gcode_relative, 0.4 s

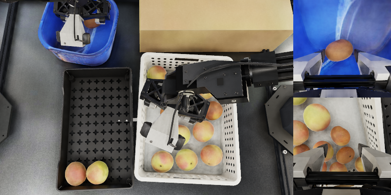R 17 -75 86, 0 3 -100, 38 92 3, 60. L 319 151 37, 27 -8 -96, 10 99 -6, 59. Camera -127 -1 691, 28 -3 -96, -1 -100 2

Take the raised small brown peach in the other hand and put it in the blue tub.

T1 G91 G1 X-0.4 Y-0.8 Z0.1 A0.0 B0.0 C0.0 S60.8
T2 G91 G1 X0.7 Y-0.5 Z0.9 A-0.2 B0.0 C0.1 S60.3
